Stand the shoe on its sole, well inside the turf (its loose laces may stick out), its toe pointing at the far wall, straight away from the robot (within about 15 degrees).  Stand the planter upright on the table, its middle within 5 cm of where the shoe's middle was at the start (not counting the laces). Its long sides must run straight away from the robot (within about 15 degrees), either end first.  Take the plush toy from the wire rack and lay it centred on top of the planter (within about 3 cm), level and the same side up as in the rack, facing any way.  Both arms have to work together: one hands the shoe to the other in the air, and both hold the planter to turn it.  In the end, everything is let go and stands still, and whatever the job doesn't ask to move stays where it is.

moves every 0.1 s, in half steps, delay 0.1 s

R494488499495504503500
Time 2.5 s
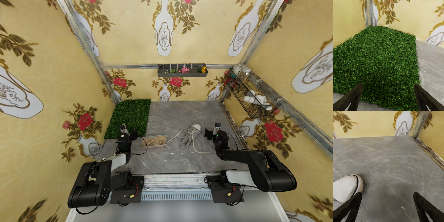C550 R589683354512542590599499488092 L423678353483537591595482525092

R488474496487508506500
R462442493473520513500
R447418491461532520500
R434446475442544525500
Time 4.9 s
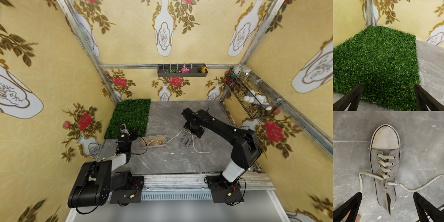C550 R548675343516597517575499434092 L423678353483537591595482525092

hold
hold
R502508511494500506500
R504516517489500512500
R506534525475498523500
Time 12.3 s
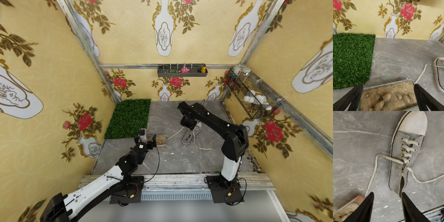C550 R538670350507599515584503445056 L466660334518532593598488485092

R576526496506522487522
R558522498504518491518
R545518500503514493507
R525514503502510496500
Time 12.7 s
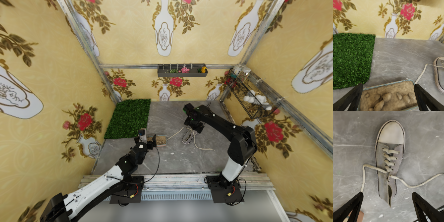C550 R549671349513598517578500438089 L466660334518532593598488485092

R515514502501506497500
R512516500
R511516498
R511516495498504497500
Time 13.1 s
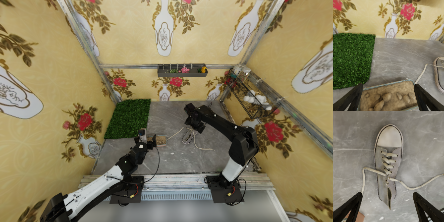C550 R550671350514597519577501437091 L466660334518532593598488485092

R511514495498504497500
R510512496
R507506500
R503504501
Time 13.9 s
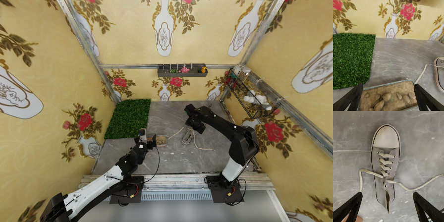C550 R552673349515597518576500435091 L466660334518532593598488485092

hold
R503512508492500505500
R505524518484502512500
R509544532473504524500
R504562543462502534500
R494568532467498530500
R485566514476494522500
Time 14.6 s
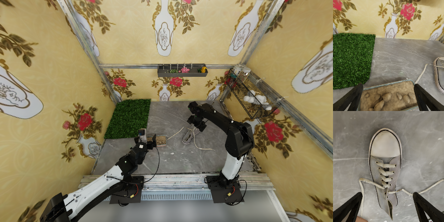C550 R557681357506600506571500429091 L466660334518532593598488485092

R477560498486490516500
R475560497491490513500
R481572496492492510500
R482578497493492507500
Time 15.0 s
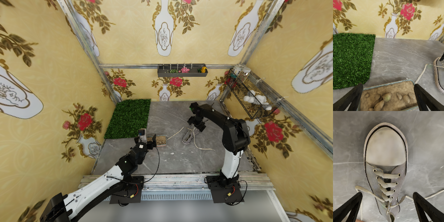C550 R556686357502600502572500430091 L466660334518532593598488485092

R483570499494494506500
R484558501497494507500
R485540502497494507500
R484528501497494507500
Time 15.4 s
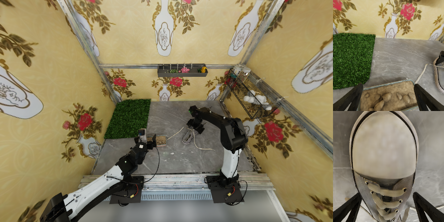C550 R556694356502600502572500430091 L466660334518532593598488485092

R486520500494494506500
R485520495493494504500
R487520491492494505500
R487520491492494505500
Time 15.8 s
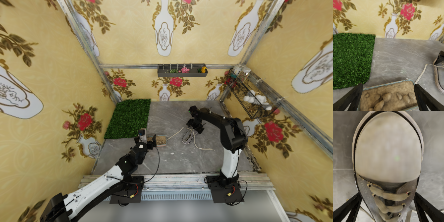C550 R556695357501600503572501431091 L466660334518532593598488485092

R488518493493496504500
R491510496495496503500
R493502500
R496498500
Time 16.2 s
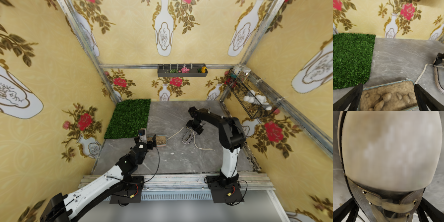C550 R555698356500600499573500432091 L466660334518532593598488485092

R498494504
R499494503
R500494504
hold
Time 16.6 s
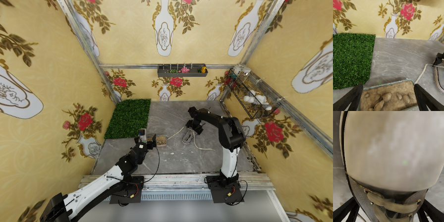C550 R554698356499600499574500433091 L466660334518532593598488485092

hold
hold
hold
hold
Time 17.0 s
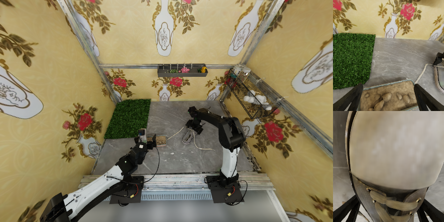C550 R554697356499600499574500433091 L466660334518532593598488485092

hold
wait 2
R500500500502502499491
R501500502502502499491
R501500502502502499482
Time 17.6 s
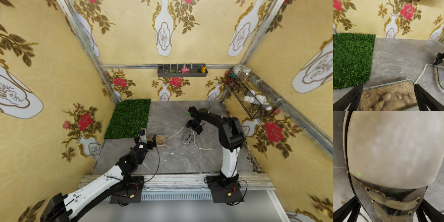C550 R554697356499600499574500433086 L466660334518532593598488485092

R501500502502500499482
R499500503503500501482
R498500501501500502482
R498500501501500502491
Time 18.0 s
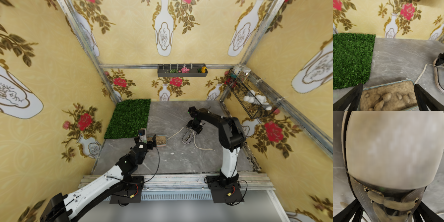C550 R554697356500600499574499433075 L466660334518532593598488485092

R498500501503500501491
R498500501501500502491
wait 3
R507488500
R514474503
R523450507 L517502494500504500500
R528424511 L533504488501508502500
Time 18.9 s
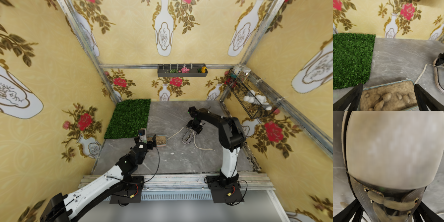C550 R555697356500600499574499433075 L466660333518532593598488485092

R525392510 L566506477502516506500
R513368509 L586506471504518507500
R477364498508494497490 L601504469505520508500
R451366486510488496490 L601498469509518506500
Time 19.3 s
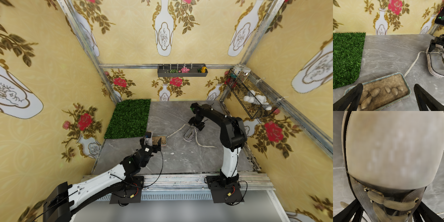C550 R557686360499600499573500432075 L480664327531536588595493470092

R421392477512480490490 L600492471511516502500
R402414473517474486490 L600490471510514501500
R398432478520476483490 L592488477510512501500
R402438484523478483490 L584490479509512499500
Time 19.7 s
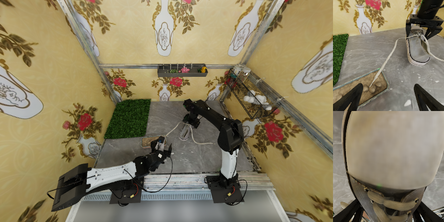C550 R539675355502600506584501445075 L498666321541537584590500457092

R421446498523484483490 L558490487509506499500
R437462505520486483490 L540494491506504498500
R465480505514494484490 L518492498506500498500
R484484505512498485490 L507494503
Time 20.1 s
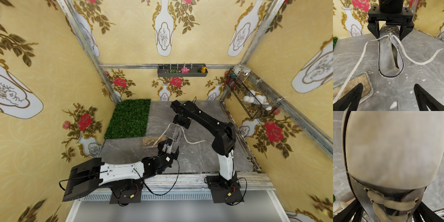C550 R524670354504599515590503456075 L506665318545535582588499452092

R504482510510502489490 L499496503506496501500
R511478514509504492490 L498498504504498502500
R512478516509504492490
R511480514507504493490
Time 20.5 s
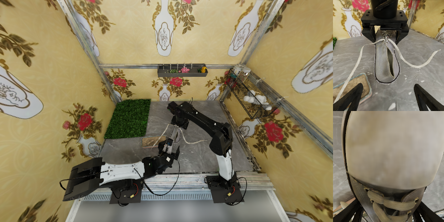C550 R522670353507598516590501457075 L507665318545534582588499452092

R511482514507504493490
R510484512507504496490
R509486511507502496490
R508490505
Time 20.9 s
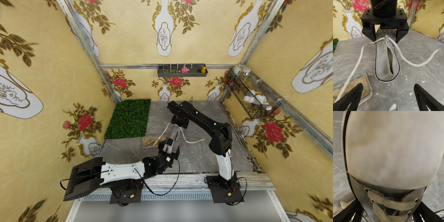C550 R523669354509598518590500456075 L507665319545534583588500453092

R504492502
R501494502
R501494502
R498496501
